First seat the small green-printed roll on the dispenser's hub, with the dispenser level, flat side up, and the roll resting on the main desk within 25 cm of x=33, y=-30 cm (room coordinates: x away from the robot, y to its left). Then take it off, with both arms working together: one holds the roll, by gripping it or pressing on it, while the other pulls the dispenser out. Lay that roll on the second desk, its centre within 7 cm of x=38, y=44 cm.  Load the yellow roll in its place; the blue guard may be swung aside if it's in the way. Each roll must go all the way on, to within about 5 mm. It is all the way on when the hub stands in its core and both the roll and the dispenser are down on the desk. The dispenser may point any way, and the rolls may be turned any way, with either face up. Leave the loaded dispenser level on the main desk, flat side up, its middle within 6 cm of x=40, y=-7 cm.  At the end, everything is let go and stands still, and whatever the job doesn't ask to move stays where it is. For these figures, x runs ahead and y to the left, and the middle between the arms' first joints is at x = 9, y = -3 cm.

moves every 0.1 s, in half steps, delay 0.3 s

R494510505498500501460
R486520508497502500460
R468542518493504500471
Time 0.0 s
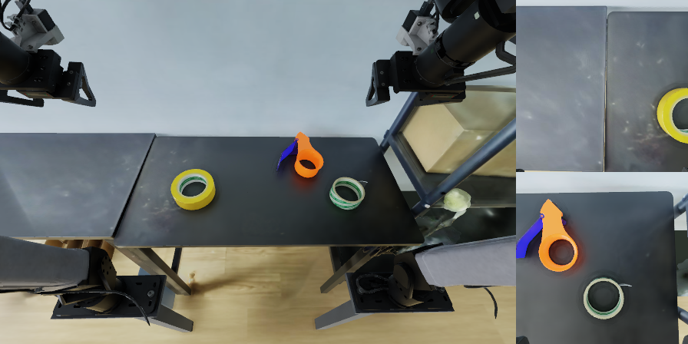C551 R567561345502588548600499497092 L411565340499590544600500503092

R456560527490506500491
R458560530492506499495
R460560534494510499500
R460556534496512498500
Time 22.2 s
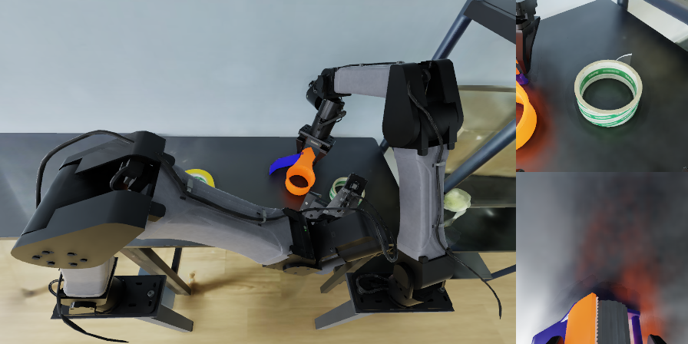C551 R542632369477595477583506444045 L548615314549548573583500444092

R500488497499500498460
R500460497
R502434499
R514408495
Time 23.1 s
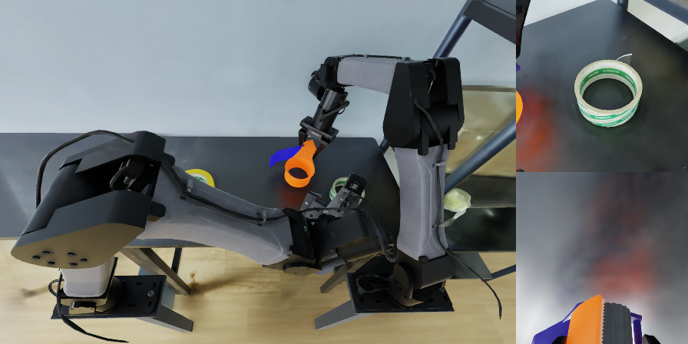C551 R543624370477594476582506443045 L548615314549548573583500444092

R581432466509500499490
R582446463508496497490
R585456461508496497490
R567460469506496495490
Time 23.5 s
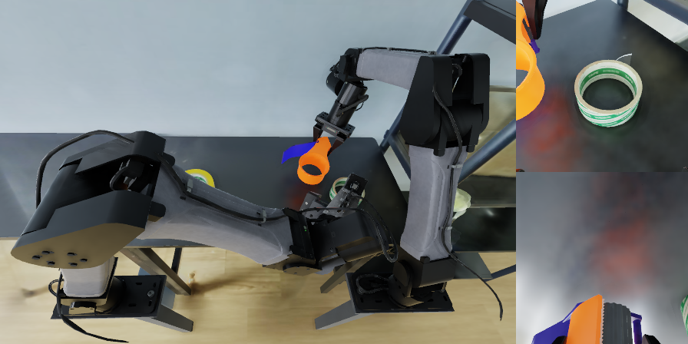C551 R554618368474594479580508440045 L548615314549548573583500444092

R560460477509494496490
R552462480509494496490
R548466475509494496490
R546466479509496496490
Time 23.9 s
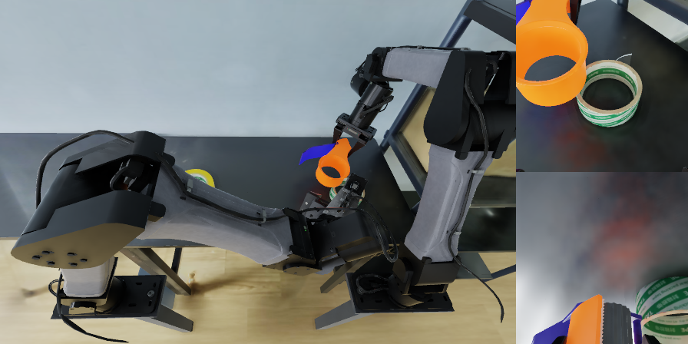C551 R566617365474594480579509439045 L548615314549548573583500444092

R541466485511496495490
R530470491511494495490
R525474490511494495490
R521478492511496495490
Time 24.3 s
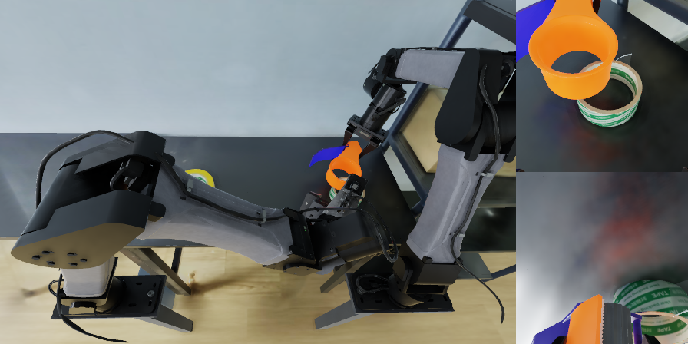C551 R572617362473594480579509439045 L548615314549548573583500444092

R521478492511496495490
R519474496511498495490
R515474497511498495490
R512476499511498495490
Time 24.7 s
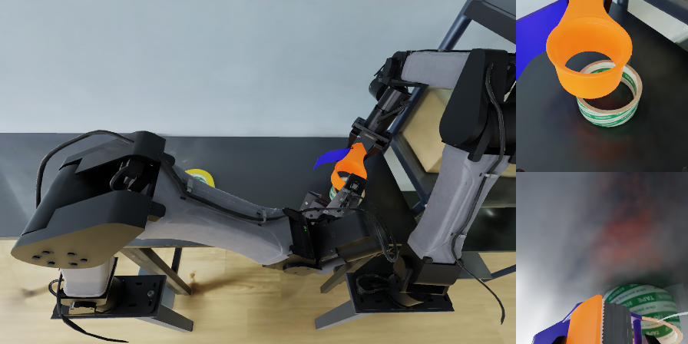C551 R574619361473594479579510440045 L548615314549548573583500444092

R509474496511498495490
R510470497511498495490
R510468497511498495490
R509466499510498493490
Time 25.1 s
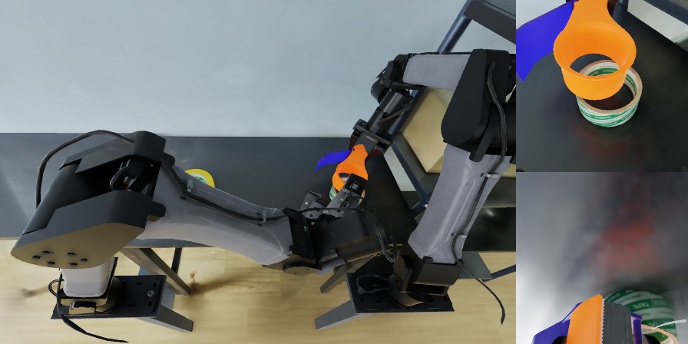C551 R575620361473594480580510440045 L548615314549548573583500444092

R508466497510498493490
R508466497508498494490
R508466497508498494490
R508466497508498494490
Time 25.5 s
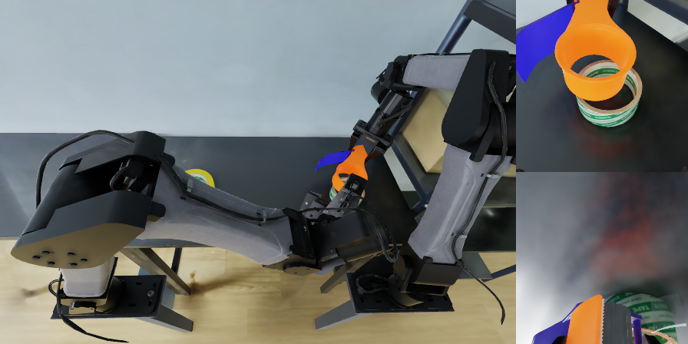C551 R575621361473594480580510440045 L548615314549548573583500444092

R508466497508498494490
R508466497508498494490
R508466497508498494490
R506468495508498494490
R504478495
R503490493
R500500493
R500500493
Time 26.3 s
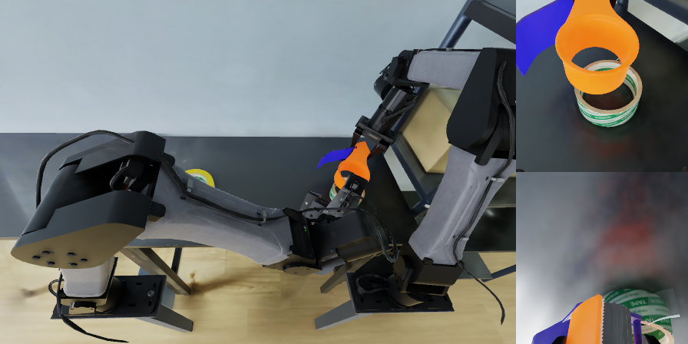C551 R576616361475596486580512441045 L548615314549548573583500444092

R500500493
R500500493
R500500493
R500500493
R500500493
R498500494
R499502496
hold
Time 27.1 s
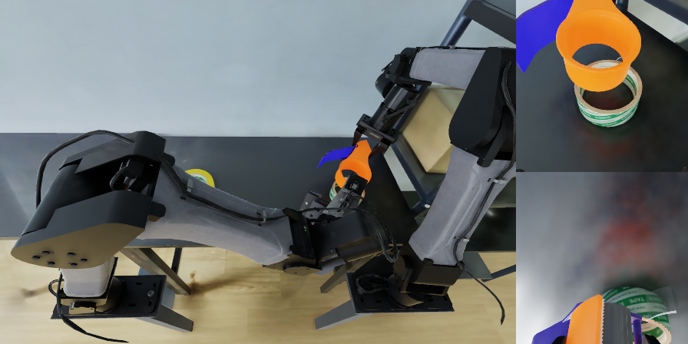C551 R576616361476596485580511441045 L548615314549548573583500444092

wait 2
R502506499501500502490
R503510498502500503490
R506516498505500504490
R508518501511500505490
R507510510514500505490
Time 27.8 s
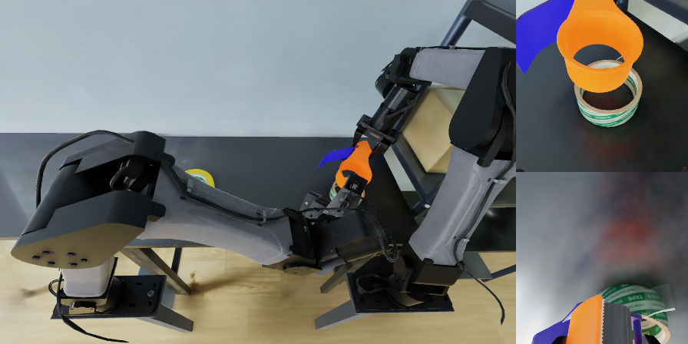C551 R576616360476596484581511442045 L548615314549548573583500444092

R503502518515502504490
R499500523515502504490
R497500520512502503490
R496500515511502505490
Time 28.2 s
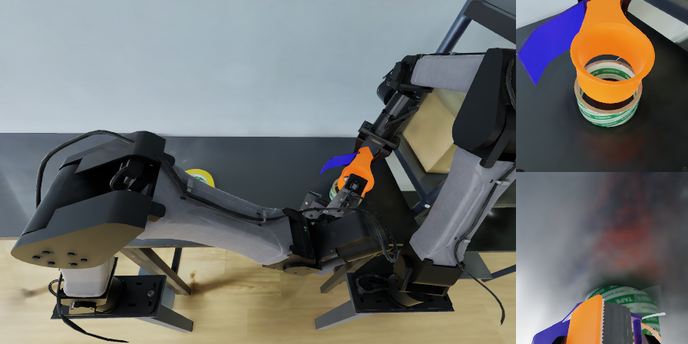C551 R577619358475595483581511442045 L548615314549548573583500444092

R498500514511502505490
R498498514510502503490
R496498515510502503490
R496498515510502503490
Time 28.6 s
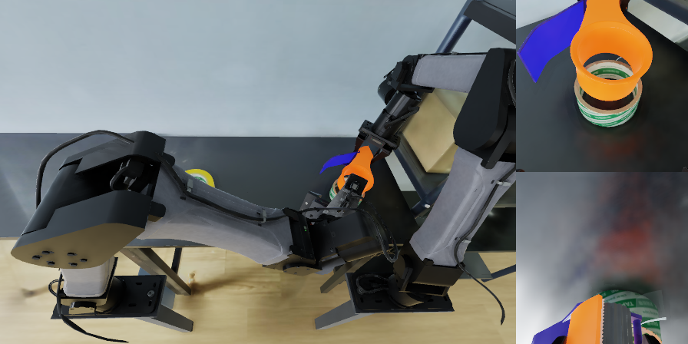C551 R578619359475596485581511442045 L548615314549548573583500444092

R496498515510502503490
R496498515510502503490
R496498515510502503490
R496498515510502503490
R497496512508502504490
R497498510505502504490
R496500505
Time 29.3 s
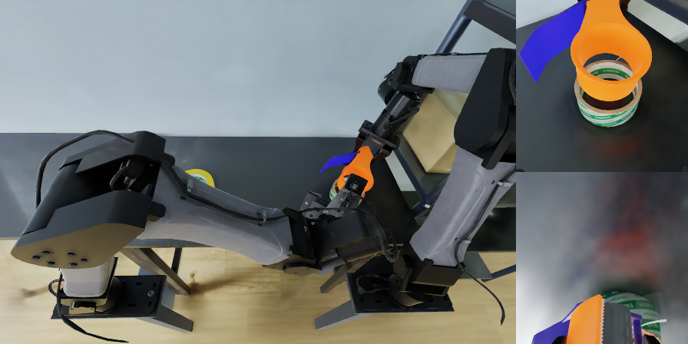C551 R578619359476596487581512442045 L548615314549548573583500444092

R497500502
hold
hold
hold
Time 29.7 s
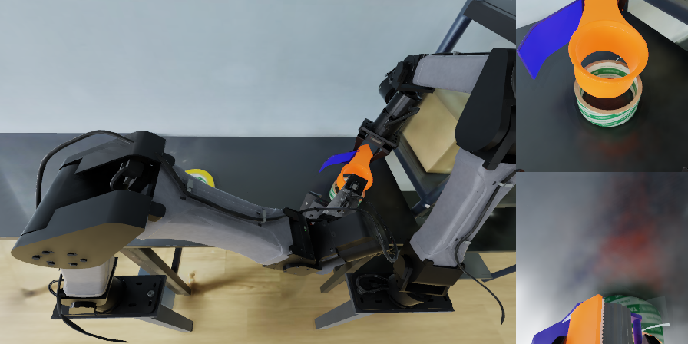C551 R578619360475596488581514443045 L548615314549548573583500444092

hold
hold
hold
hold
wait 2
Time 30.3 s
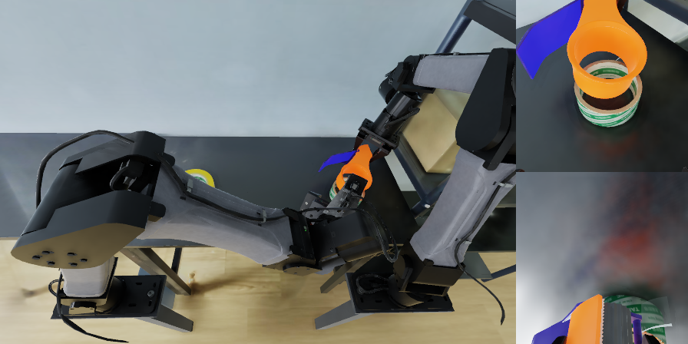C551 R577619360474596489580515442045 L548615314549548573583500444092

R500502500
R500504500
R500508497
R499512496
R501514492
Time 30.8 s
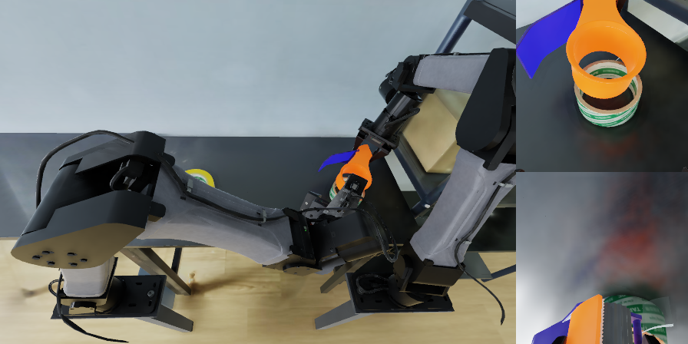C551 R577619360474596489580515442045 L548615314549548573583500444092

R500514490
R500514490
R501514492
R501516494499500498490
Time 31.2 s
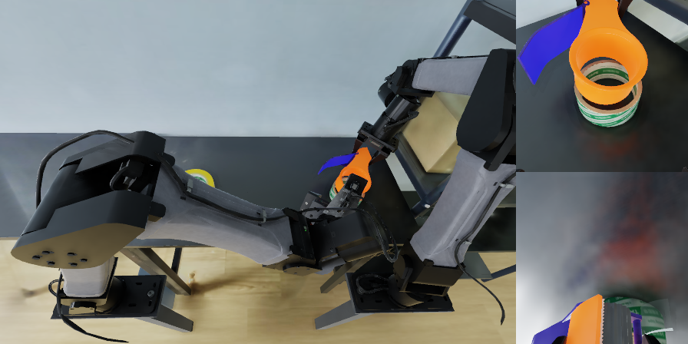C551 R577621358474596488580515442045 L548615314549548573583500444092

R503518498496500498490
R502514499
R502520499493500497490
R502526496492500499490
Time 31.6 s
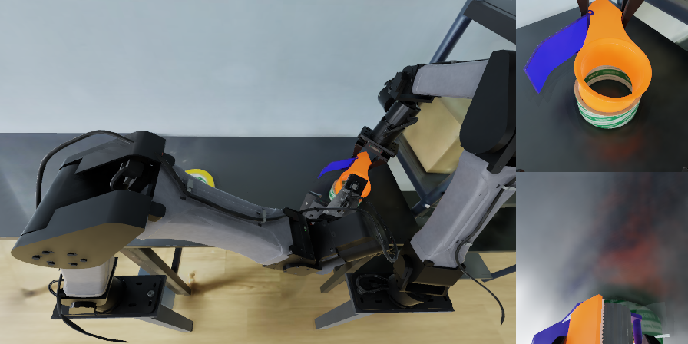C551 R577623357474596488580515442045 L548615314549548573583500444092

R502526496489500498490
R501530494489500498490
R503534493486500498490
R501534492486500498490
R503534493486500498490
R503530493489500498490
R503528493489500498490
